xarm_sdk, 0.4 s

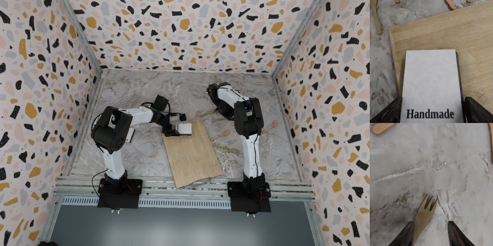R 393 -256 31, -2 -55 -83, -79 -50 36, 44. L 303 40 42, 2 -67 -74, -100 -2 -1, 71. Camera -190 14 960, 50 -1 -87, 2 -100 2
right.set_servo_cartesian([393.0, -255.7, 30.8, 156.9, -25.0, -47.2])
right.set_gripper_position(404)
left.set_servo_cartesian([302.8, 40.5, 42.4, -179.0, -42.2, -89.5])
left.set_gripper_position(660)

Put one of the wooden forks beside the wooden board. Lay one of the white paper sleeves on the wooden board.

right.set_servo_cartesian([390.7, -254.7, 53.3, 159.8, 1.1, -15.7])
right.set_gripper_position(411)
left.set_servo_cartesian([294.9, 36.8, 35.4, -181.0, -44.3, -89.6])
left.set_gripper_position(569)
